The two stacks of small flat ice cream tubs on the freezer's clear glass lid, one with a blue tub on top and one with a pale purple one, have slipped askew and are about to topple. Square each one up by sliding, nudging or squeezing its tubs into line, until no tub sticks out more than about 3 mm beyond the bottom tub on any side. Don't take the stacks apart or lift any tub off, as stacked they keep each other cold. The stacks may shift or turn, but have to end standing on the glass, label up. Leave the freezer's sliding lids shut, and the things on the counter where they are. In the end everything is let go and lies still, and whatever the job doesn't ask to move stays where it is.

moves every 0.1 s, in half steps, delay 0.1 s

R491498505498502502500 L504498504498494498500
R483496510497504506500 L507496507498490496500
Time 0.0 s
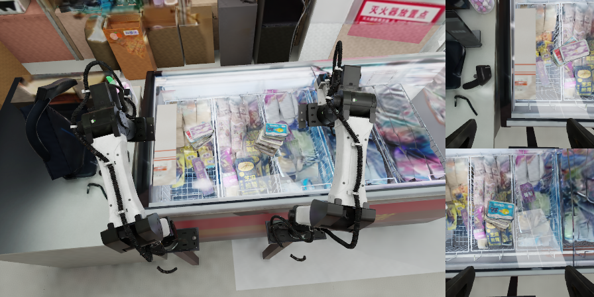C561 R567661367497587550600500505094 L428663355494587548600502509094

R459502521493512511500 L512502516495476491500
R440506529490518517500 L522506523493464487500
R419520537485528524500 L529518531490448483500
R410534544481538528500 L530532534488434481500
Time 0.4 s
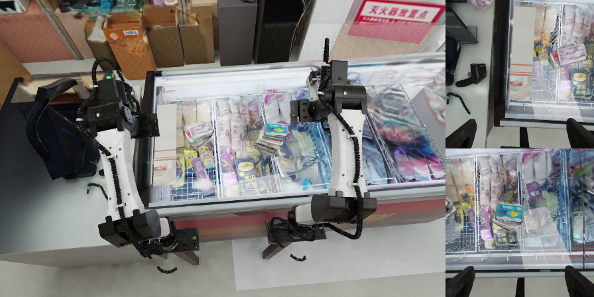C561 R560663371493588546600506504094 L431664359495589545599497517094

R395548554478546534500 L532546540485420476500
R386552565478552536500 L533554544485408474500
R374558576479556540500 L537562549483400472500
R366560583479558542500 L540566553485396472500
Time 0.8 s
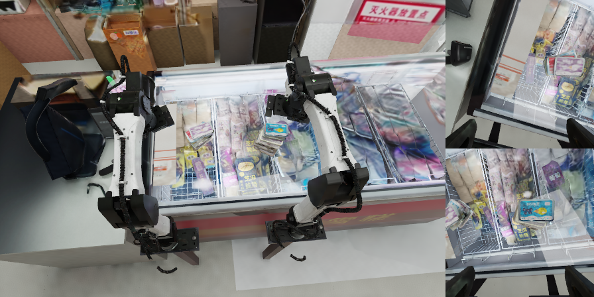C561 R542674378487593533597519487094 L439674366493594533587490548094

R357566586479560546500 L542570553485392472500
R351570588478558548500 L544572555485392472500
R349572583478556550500 L544574555487394472500
R350570581478554550500 L548576556487398472500
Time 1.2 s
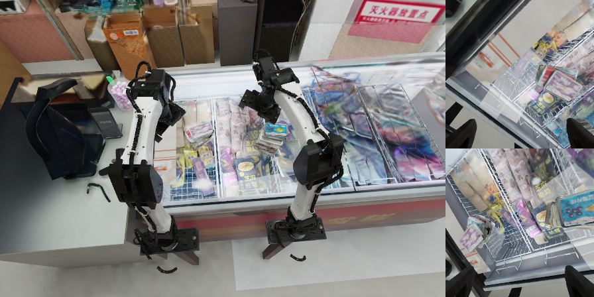C561 R521688390478595524586530460094 L447687374494598518554488583094

R356566576480552548500 L551576550487404472500
R363564571481548546500 L553574548487412472500
R380558561483542540500 L550568542489422475500
R393552556486536537500 L546562536491432477500
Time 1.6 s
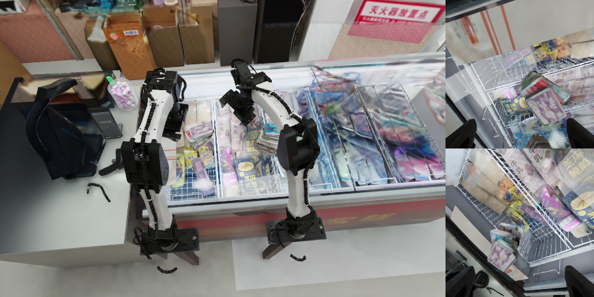C561 R500703401466592520568539438094 L453701383499600509512492599094

R417540543489528529500 L537550526492448483500
R434530533493520523500 L530542518493460487500
R455512521496512518500 L521528508495474491500
R470500513498508514500 L514518500495484493500
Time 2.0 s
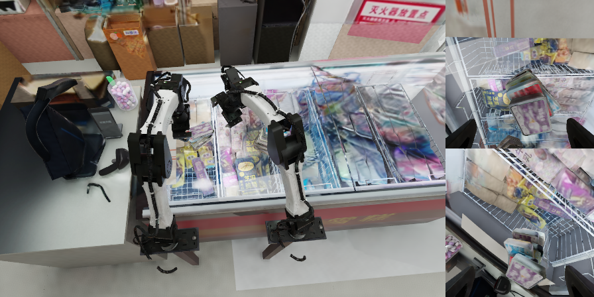C561 R490711407459589520555541427094 L458709388505600508488493599094

R479496508499504510500 L511514491493492495500
R481498504497502508500 L508516487490494497500
R486500500 L506516485490496499500
R486500500 L506516483490496499500
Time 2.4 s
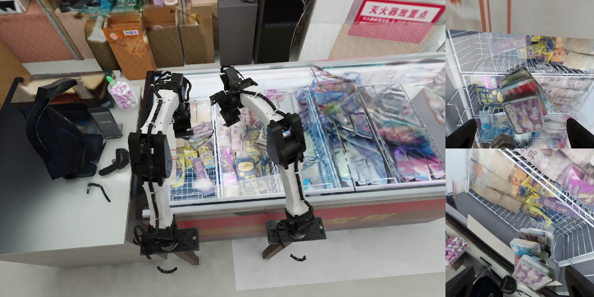C561 R488711408457588521552543426094 L458709389506599510483491598094

R488500501 L506516483490498499500
R490502499 L506512487490500499500
R494502497 L503508490492500499500
L499502490
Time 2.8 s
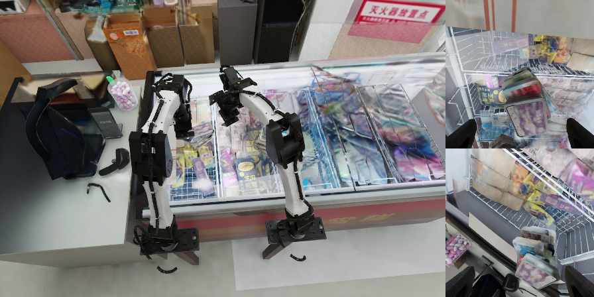C561 R487711408455587520550544425094 L459711388507600507482494598094

L499494492
L499492494
L498492498
L500492500
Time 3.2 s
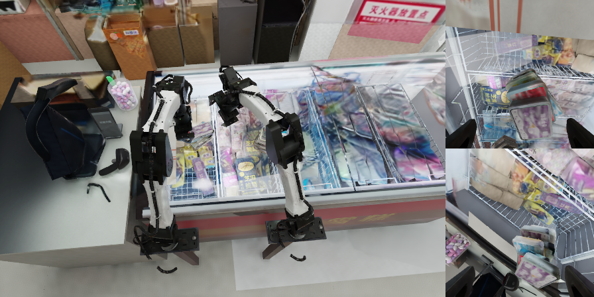C561 R487711408455587520550544425094 L459712387507600504482497598094

L500492504
L500492504
L499492506
L500494504
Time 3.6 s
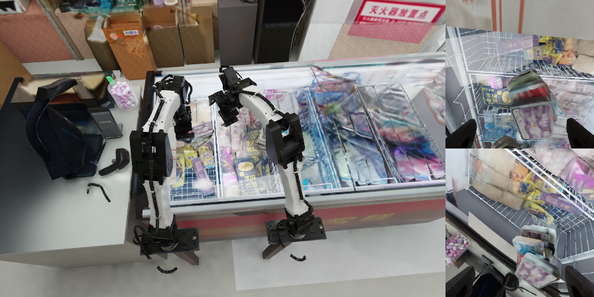C561 R487711408455587520550543425094 L459712387507600504482498598094

L500494504
hold
hold
hold
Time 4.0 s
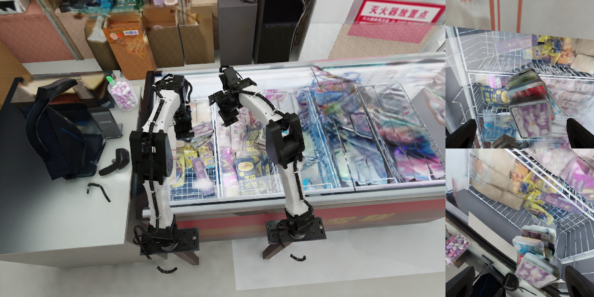C561 R487711408455587520550543425094 L459711387507600504482497598094

hold
R502512500498498498484
R502524498496498498484
R502550498490496499460
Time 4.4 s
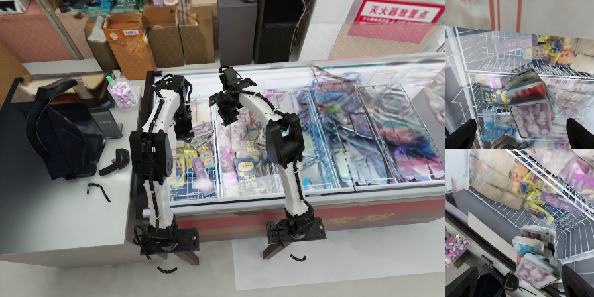C561 R487712408455587519551543425083 L459711387507600505482497598094

R504566496486494498467
R504578496482494500460
R505580494482492500473
R502570496486494502472
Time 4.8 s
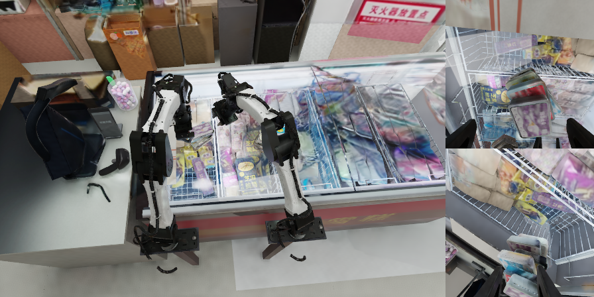C561 R486721407456589513552537423036 L459711387507600505482497598094

R502560500490494503485
R502546504493496505486
R500544504493498505494
R500534502495498506500
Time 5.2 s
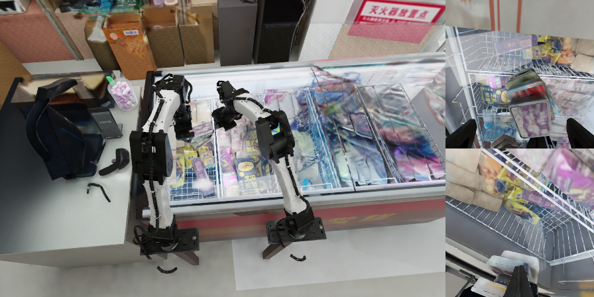C561 R485734405456590503555530422000 L459711387507600505482497598094

R498526500496498504500
R498516498
R498514496496498504500
R500508496
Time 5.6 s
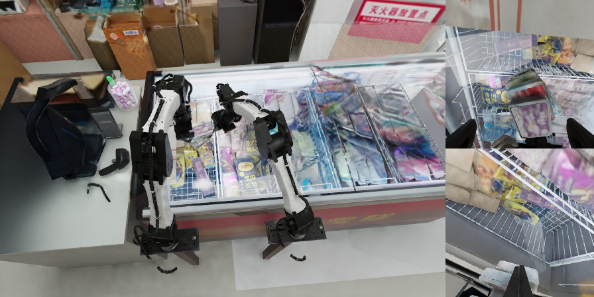C561 R484737405455589502555529422000 L459711387507600505482497598094

R502506498
R502504498
R504502498
R504502498
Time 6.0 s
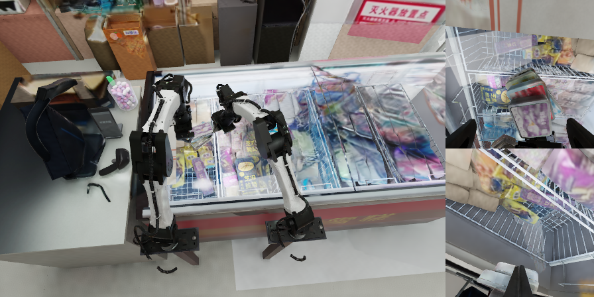C561 R484738405455589501555529421000 L459711387507600505482497598094

R504502498
R504502498
R504504498
R504504500
R506504501
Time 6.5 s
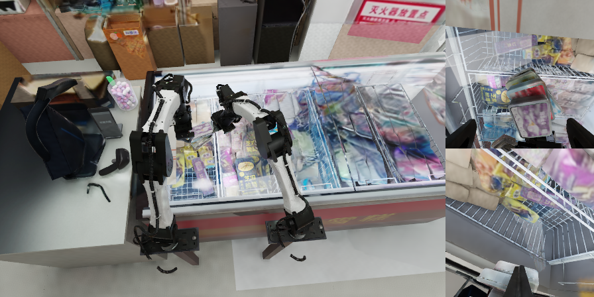C561 R484738404454589500555529422000 L459711387507600505482497598094

R506504501
R504502500
R504502498
hold
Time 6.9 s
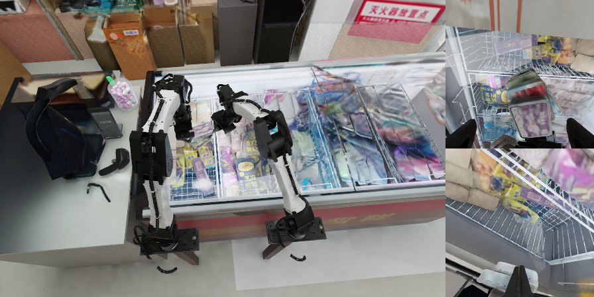C561 R484738405454589500555529422000 L459711387507600505482497598094

hold
R498502496
R497504494
R491504489498498500500
R485504486
R480502482496496500500
R478504479
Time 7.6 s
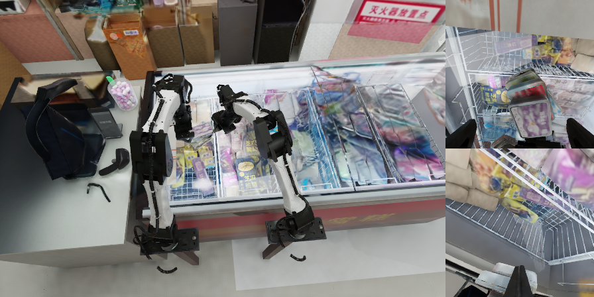C561 R484738404454589500555529422000 L459711387507600505482497598094

R477504473492500499500
R476502467488504499500
R478502463484508496500
R478502461480512496500
R479502457479514494500
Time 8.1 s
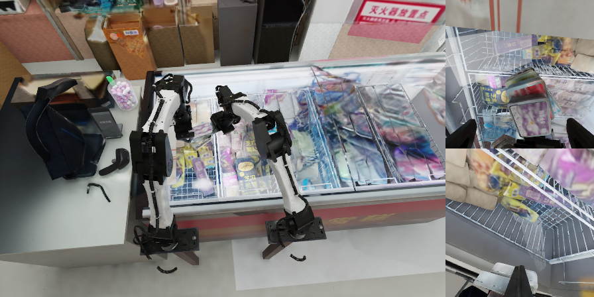C561 R483739403454589499554527420000 L459711387507600505482497598094

R479502453477514493500
R481502452477514493500
R484502450477514493500
R485502454479512494500
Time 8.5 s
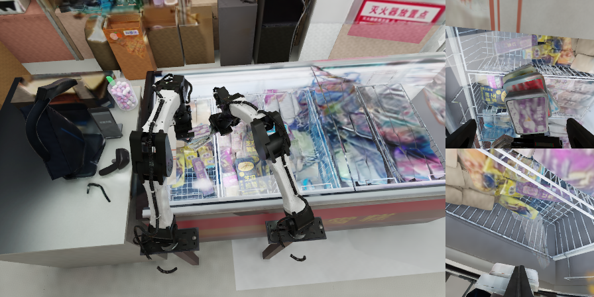C561 R481739401454589497549522416000 L459711387507600505482497598094

R487502454479510494500
R491500459481508494500
R492500461485504494500
R492500463487502494500
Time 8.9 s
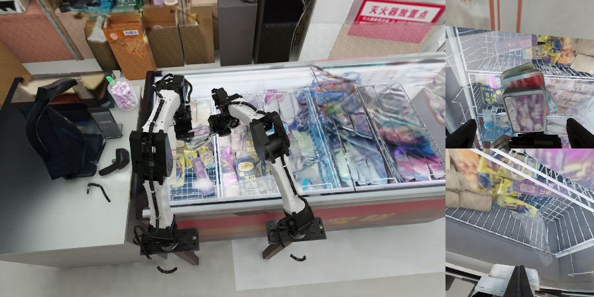C561 R480739400455589496545518412000 L459711387507600505482497598094

R492500465487500494500
R492500465487500494500
R492500465489500495500
R493498471490500497500
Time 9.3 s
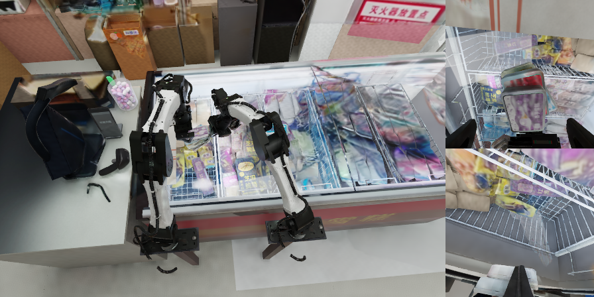C561 R480739398456590494544516412000 L459711387507600505482497598094

R496498481494500497500
R501496492
R502496498
R502496502
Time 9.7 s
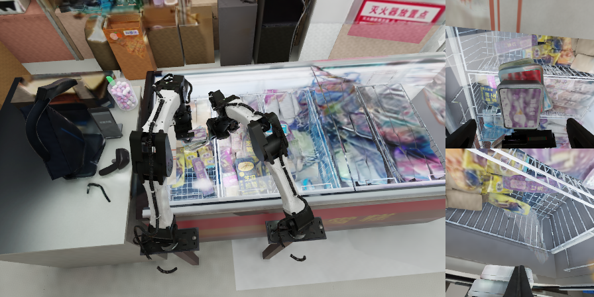C561 R479740395457590490545512411000 L459711387507600505482497598094

R502496504
R502496504
R502496504
R502496504
R502496504
R500496504
R502496502
R500496502
R498496498498504500500
R497496494494506499500
R493496487490512499500
R488496481486514496500
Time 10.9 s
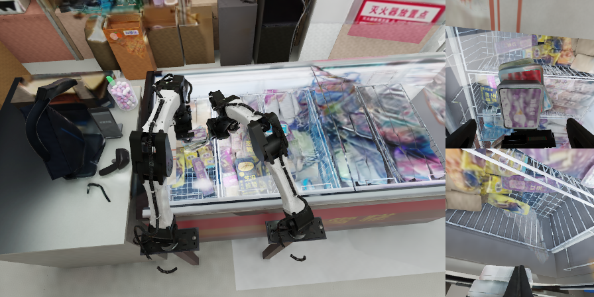C561 R479740395458590490543511410000 L459711387507600505482497598094

R485496474484516496500
R479496469482516496500
R477496471484514496500
R479496473486514496500
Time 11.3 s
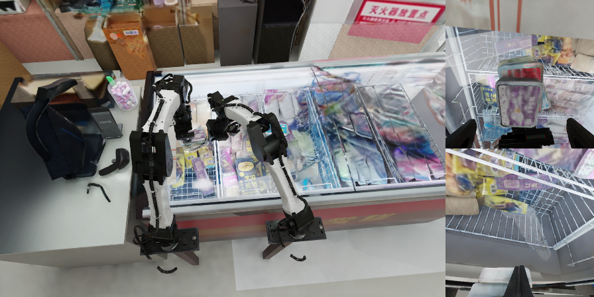C561 R478740392459590487537504407000 L459711387507600505482497598094

R482496482490510499500
R487496488494508499500
R498492496
R510490499498502498500
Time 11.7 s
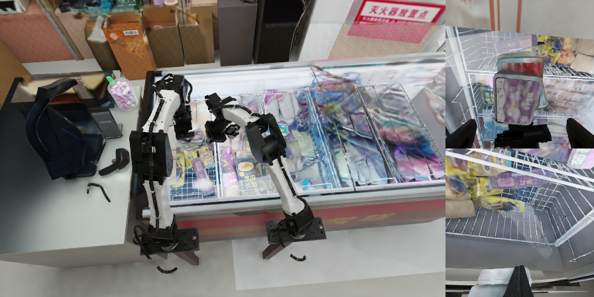C561 R477740390459590486532499405000 L459711387507600505482497598094

R520488502
R528486505500500496500
R522486505
R519486506
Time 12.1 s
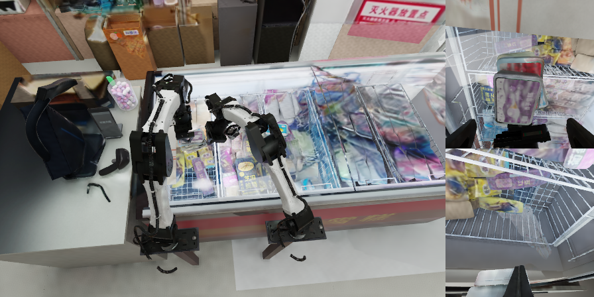C561 R477740390460590485532498405000 L459711387507600505482497598094

R517484508
R515484508
R513484508
R511484509
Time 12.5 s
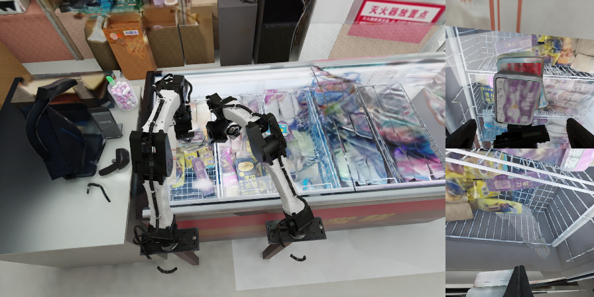C561 R478740389461591484532497405000 L459711387507600505482497598094

R507486507
R504488504
R502494504
hold
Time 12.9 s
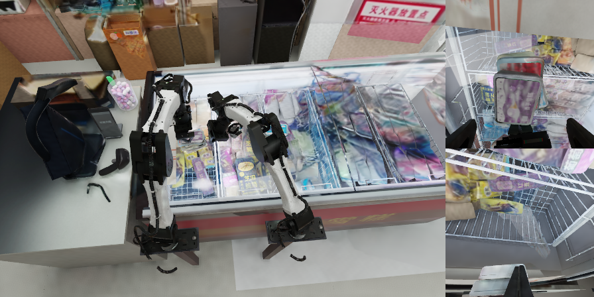C561 R480738390461591485532498405000 L459711387507600505482497598094

hold
hold
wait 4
R498502500498500500514 L502506498
R498502502500500500506 L502514498500502502500
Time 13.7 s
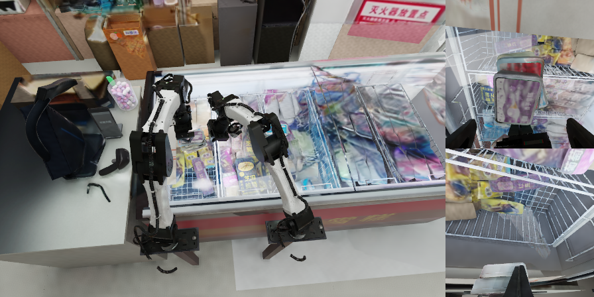C561 R480738391461591486532499405001 L459711387507600505482497598094

R496502504 L504526496
R495502509502500498500 L507542495500504504500
R493502511504498498507 L509552495500506504500
R492504513504498496507 L510554499502506504500
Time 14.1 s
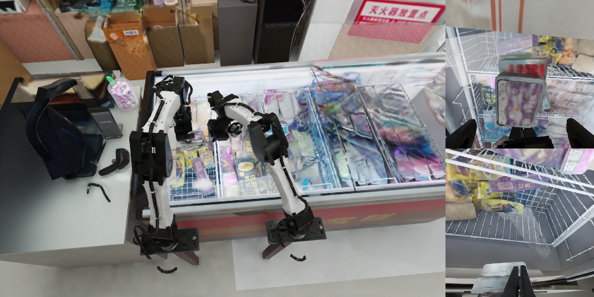C561 R480737391461591486532499405004 L459713386507600504482498598094

R493510511502498496509 L507548507504502504500
R491516511503498494506 L503542512
R491522509501496494508 L500540514504496502500
R491530507501496492505 L498542514502492502500
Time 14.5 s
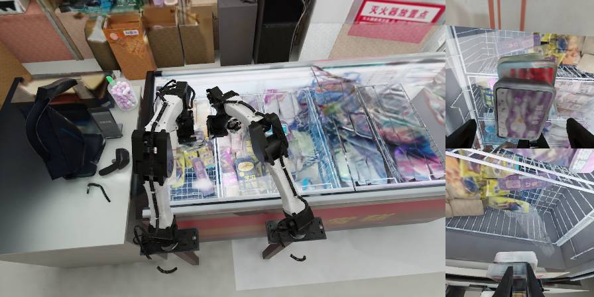C561 R479733394461591490532504405015 L461717386507600504484497599094

R494536503499496492507 L497550510500490504500
R494536501499496492505 L497554510498488504500
R492534503499496492506 L497560508496486504500
R492532503499496492500 L497566508494484503500
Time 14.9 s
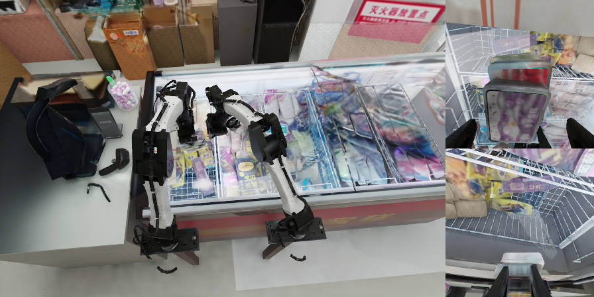C561 R478733396462592492532505406023 L461719388507599508481494598094

R490532499499496494500 L498572504494484503500
R493534493497496494500 L498580500492486503500
R491534491497496494500 L498584498489488505500
R491534491496496496500 L498582500489488505500
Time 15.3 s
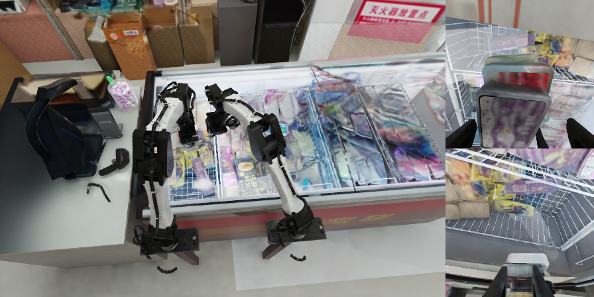C561 R478733398463593494533506406026 L461721389507599509475493597094

R489534491496496496500 L498582498491488505500
R489532491496496496500 L500582496491486505500
R491528493 L501578494491488505500
R494516495 L500574496491488505500
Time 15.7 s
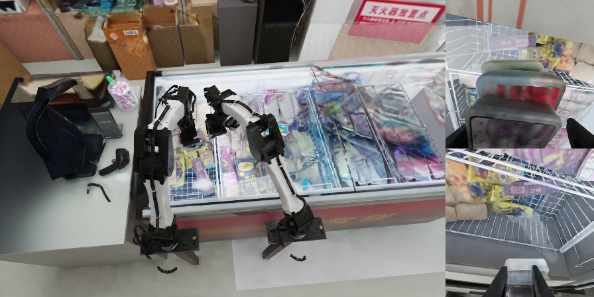C561 R478736397465593492534505406026 L461726389507599509470494595094

L499568494491492505489
R500496504 L497564492491494505489
R500496504 L497560492491496505480
L499558492491496505486
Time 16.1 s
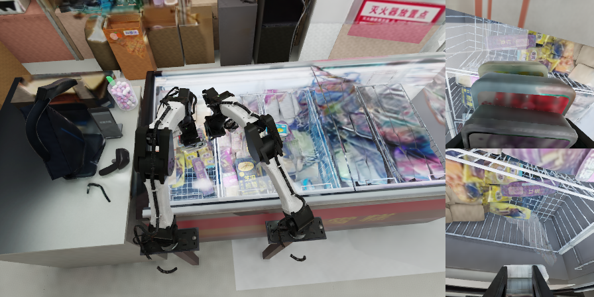C561 R477738396466594491535504406026 L461728390507599510467493594080

L499556492491498505485
L499556490489498505492
L497550490489498505494
L497536488491498505500
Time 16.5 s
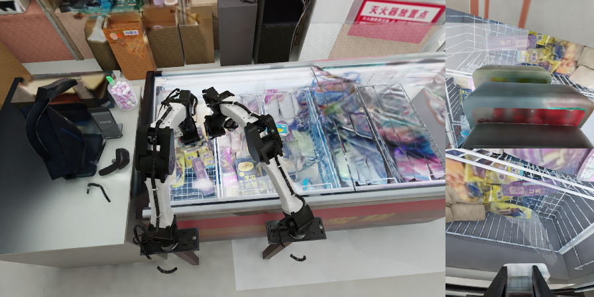C561 R477737397466594492535504406026 L462730390507599509467494594063

L497536488491498505500
L497536488491500505500
L497536488492500503500
L495534487492500501531
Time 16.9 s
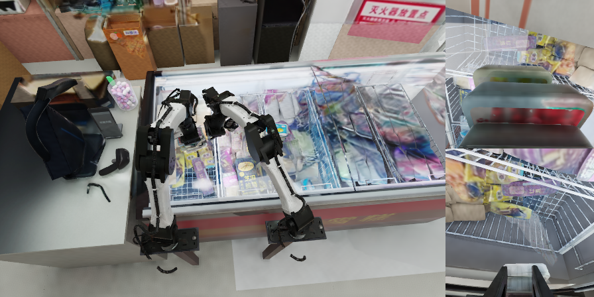C561 R477737397466594492535504406026 L462730390507599509466493594063

L493532487494500499531
L480530478493500495518
L467524470493500489500
L445512470500500484500
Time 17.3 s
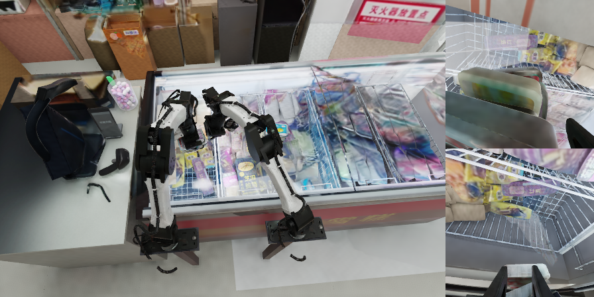C561 R477737397466594492535504406026 L462732388508599508466495594093

L422492477508502479500
L421468485517504472500
L428452494526508469500
L448450498526510469500
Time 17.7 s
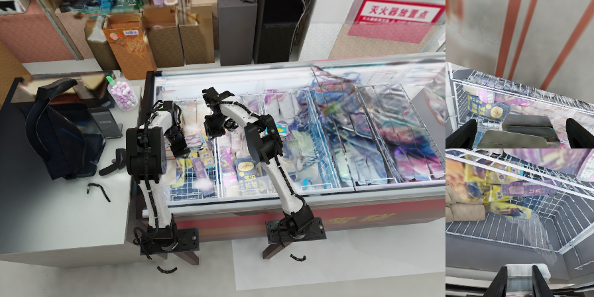C561 R477737397466594492535504406026 L449737381515599504461502592093

L464452500526512471500
L485466504523514474494
L497476506521512478494
L505484509520510484464
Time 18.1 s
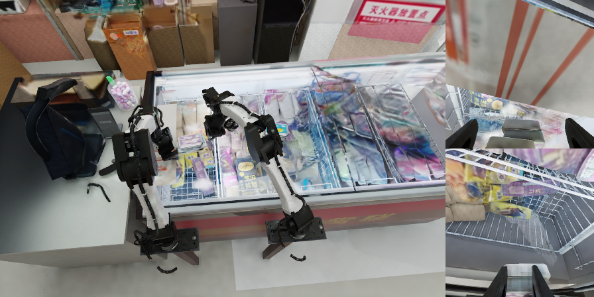C561 R477737397466594492535504406026 L441736380527596509462502592090

R500502498 L509492513517508490467
R496502498 L508498515515508496460
R494504497 L508500517512506497472
R492506497 L508500517510506497483
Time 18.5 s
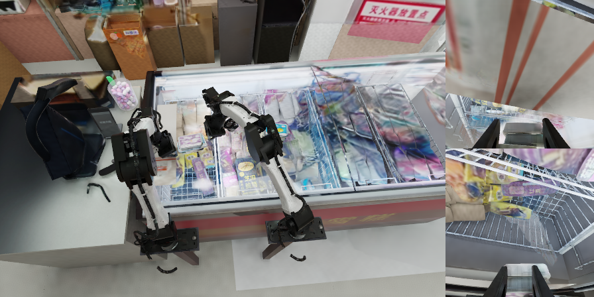C561 R477737397466594492535504406026 L442738380530595512463500593038

R490506497 L511504513509504495500
R488508497 L515504510507504495500
R487510494 L517508506505504493500
R486508496 L517506506505504493500
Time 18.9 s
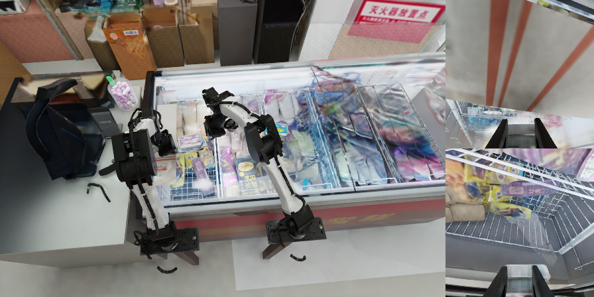C561 R477738396466594491535504406026 L442739381529594515464496593028

R486506496 L517504506503504492500
R488506499 L515500506503504492500
R490504501 L513498506503504492500
R492504501 L511494505503502492500
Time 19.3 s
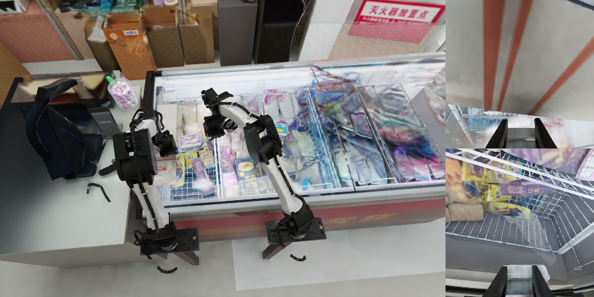C561 R476738396466594491535504406026 L443740382530594515464496593028

R490504501 L511494505503502492500
R492504501 L509494505503502492500
R492502503 L507494505503502494500
R493500505 L506496505
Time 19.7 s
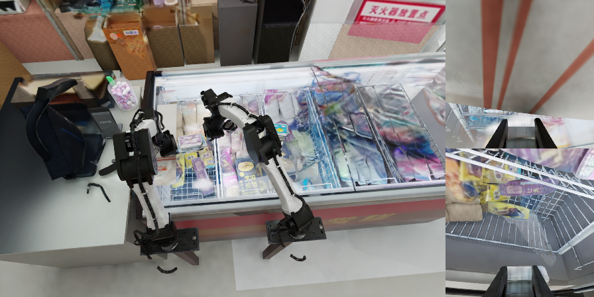C561 R476739395466594490535503406026 L443740382532594515464497593028

R497498508 L504496502
R497498508 L502498502
R497496508 L500498504
R497496506
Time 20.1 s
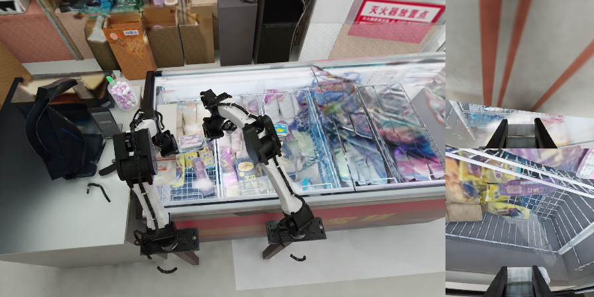C561 R475739395466594490535503406026 L444740382533593515465497593028

R500496504
hold
hold
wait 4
L496492498502500500524
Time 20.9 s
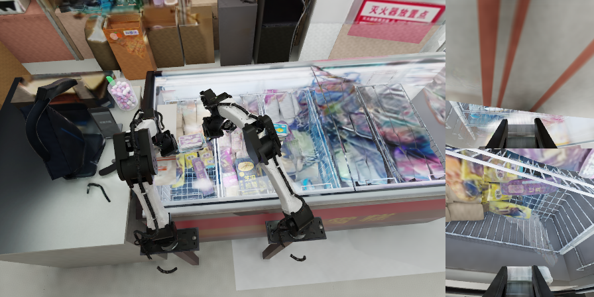C561 R475739396466594491535504406026 L444740382533593516465497593028

L493486495502500500524
L489478489502500500540
L488468484500500500528
L492460481500502502522
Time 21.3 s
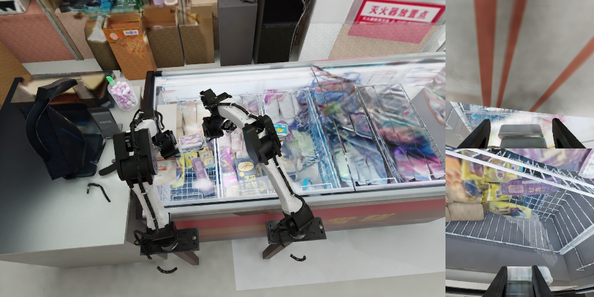C561 R475739396466594491535504406026 L444740382533593516466497594071

L495452477500502504509
L497442477499506506510
L499438478501508510505
L498444480499508510500
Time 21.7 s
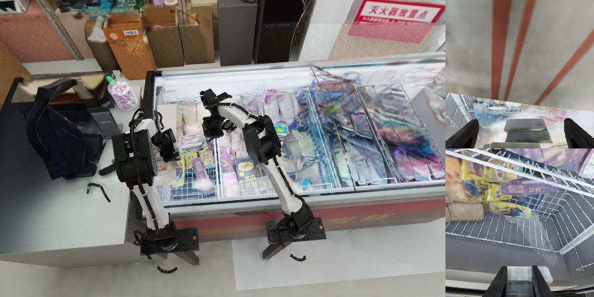C561 R475739396466594491535504406026 L444737380533593514468497595090

L496452479499506512500
L496462481497506510500
L496468483497504508500
L494472485499502508500
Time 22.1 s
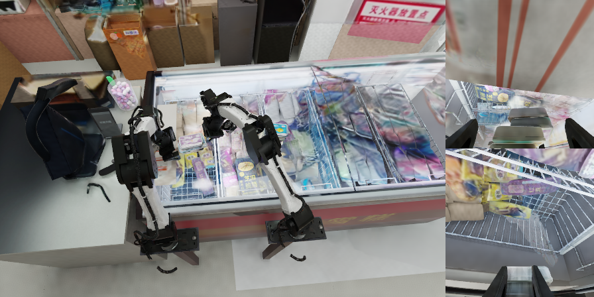C561 R475739396466594491535504406026 L445734380533594513471497596091

L494474485499500508500
L494474485499500508500
L494474485499500506500
L493478489
